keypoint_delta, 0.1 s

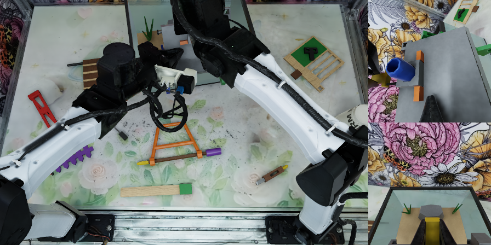R 9 513 481, -15 37 92, 99 0 16, 17. L -24 596 397, 69 25 68, 5 92 -39, 0. Camera 844, -1 94 34, 100 2 0

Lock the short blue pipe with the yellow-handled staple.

R501504496517498503483498497 L500500500
